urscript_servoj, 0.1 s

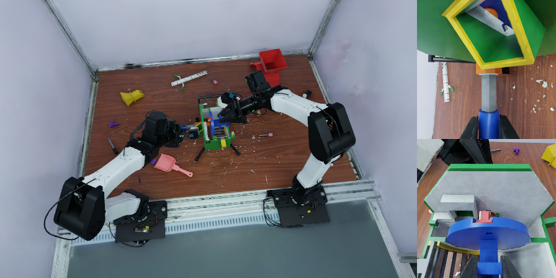R joints 22 96 65 -28 -55 -54, 295 -34 152, -4 86 -50, 100 5 0, 19. L joints -29 65 32 -5 7 67, 281 123 125, 62 -50 -61, -72 -4 -70, 18. Camera -199 45 936, 46 -2 -89, -9 -100 -2
servoj([0.3878, 1.6822, 1.1337, -0.4874, -0.9588, -0.9478]) # right
rq_move(199) # right
servoj([-0.5121, 1.1425, 0.5640, -0.0885, 0.1272, 1.1750]) # left
rq_move(202) # left

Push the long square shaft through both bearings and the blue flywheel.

servoj([0.3878, 1.6822, 1.1337, -0.4872, -0.9587, -0.9469]) # right
rq_move(205) # right
servoj([-0.5235, 1.1491, 0.5754, -0.0884, 0.1301, 1.1660]) # left
rq_move(209) # left
